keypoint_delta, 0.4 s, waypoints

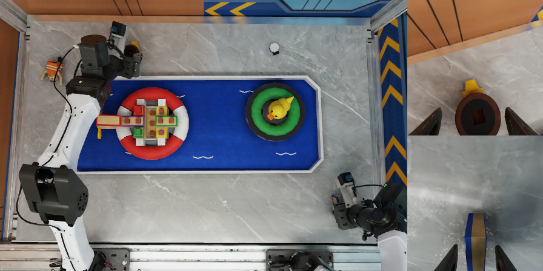R 419 838 -144, 1 100 -1, 98 -1 19, 42. L -224 805 332, 22 70 68, 95 1 -32, 77. Camera 860, 1 100 10, 100 -1 0

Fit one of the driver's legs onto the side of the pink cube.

R500500500504500501496500499 L501507500506501498498501502
